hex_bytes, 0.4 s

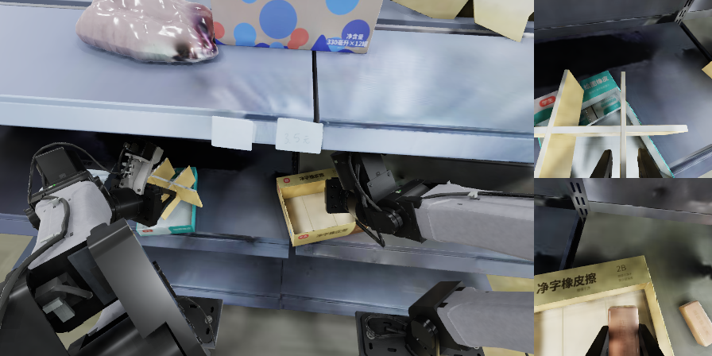R 175 498 384, 2 68 73, 100 -5 2, 25. L -197 485 354, 39 61 69, 90 -12 -41, 24. Camera 574, 2 77 64, 100 -2 0

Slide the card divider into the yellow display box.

76489C67A9189B76FFC4A7FA7FF7FC800800800BF3
